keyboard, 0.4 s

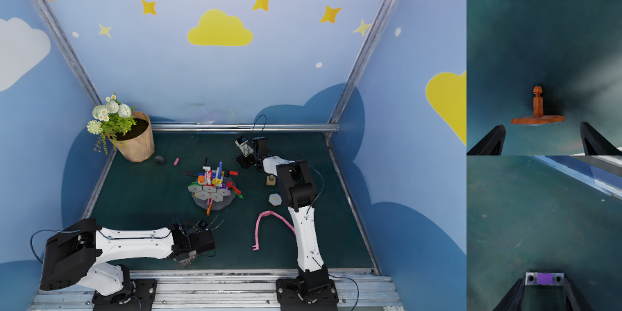R 41 859 696, -52 62 59, 76 1 65, 37. L -192 844 261, -22 90 36, 72 40 -57, 78. Camera 889, 0 77 63, 100 0 0

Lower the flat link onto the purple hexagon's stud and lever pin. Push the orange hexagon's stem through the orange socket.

R> a3 f4 w4 L> a4 f6 w1
